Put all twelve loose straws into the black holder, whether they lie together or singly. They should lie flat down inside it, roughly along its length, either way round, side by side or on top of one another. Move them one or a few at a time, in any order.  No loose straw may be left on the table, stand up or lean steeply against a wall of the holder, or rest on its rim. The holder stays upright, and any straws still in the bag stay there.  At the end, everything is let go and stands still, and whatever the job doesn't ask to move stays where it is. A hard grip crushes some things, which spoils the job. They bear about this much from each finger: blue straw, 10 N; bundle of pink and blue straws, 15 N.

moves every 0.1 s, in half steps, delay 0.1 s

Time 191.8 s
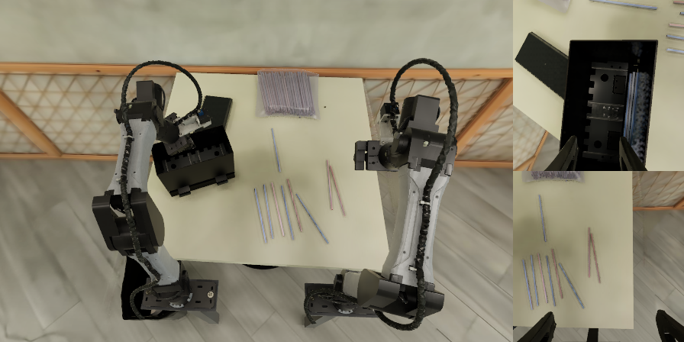C560 R571662353501587549600501497093 L453685385531587538545522413049

L585486437501380484500
L583528441500378480500
L584544453504378476500
L583560463508382473500
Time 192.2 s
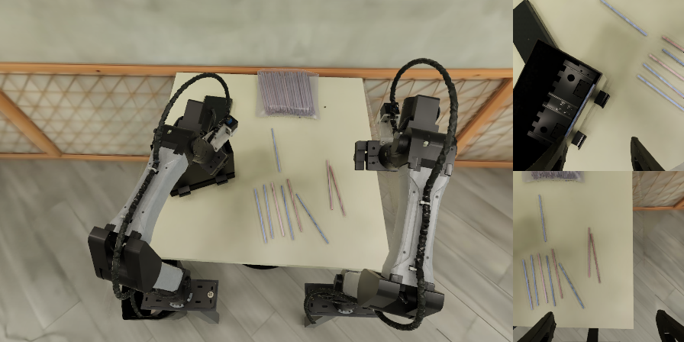C560 R571662353501587549600501497093 L473687369517590541578514438059

L584564471514386471500
L583572479518392470500
L585584485518398470500
L584604493516408475500
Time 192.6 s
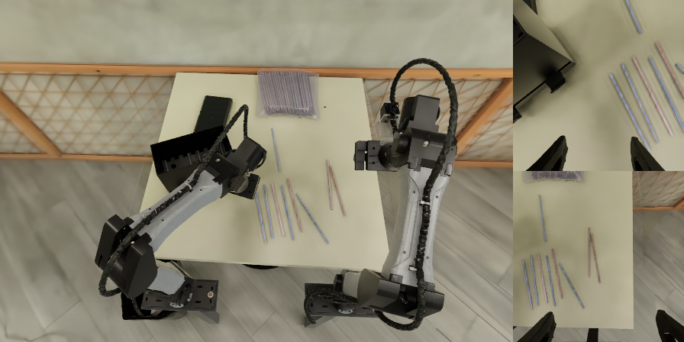C560 R571662353501587549600501497093 L490703356505591540597506475059

L582612497516416477500
L565608509519434482500
L550602516521452488500
L524574524521470492500
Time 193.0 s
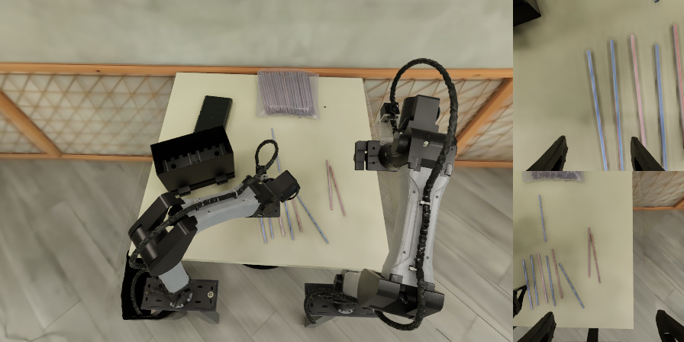C560 R571662353501587549600501497093 L502726349496593537600502505059

L510552529520482496500
L503524530520488498500
L503510530520490500500
L496506526518492502500
